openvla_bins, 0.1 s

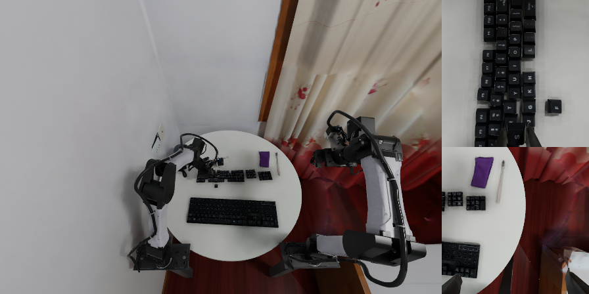R 407 55 686, -1 23 97, 100 -4 2, 92. L -46 144 960, 52 51 68, 4 79 -62, 16. Camera 883, -2 -65 -76

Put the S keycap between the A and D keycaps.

128 128 128 128 128 128 255 121 129 128 127 127 128 32
